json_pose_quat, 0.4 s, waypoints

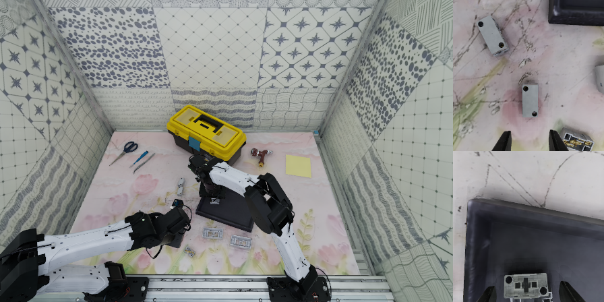R 340 -10 39, 17 -2 -99, -11 -99 1, 52. L 168 123 71, 36 -11 -93, -27 -96 1, 32. Camera -109 -63 886, 63 0 -77, 0 -100 0
{"right": {"position": [0.340, -0.010, 0.039], "rotation": [0.008, 0.995, -0.054, 0.083], "gripper": 0.052}, "left": {"position": [0.168, 0.123, 0.071], "rotation": [0.031, 0.973, -0.132, 0.189], "gripper": 0.032}}

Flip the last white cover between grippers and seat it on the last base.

{"right": {"position": [0.340, -0.012, 0.025], "rotation": [0.007, 0.994, -0.050, 0.097]}, "left": {"gripper": 0.033}}
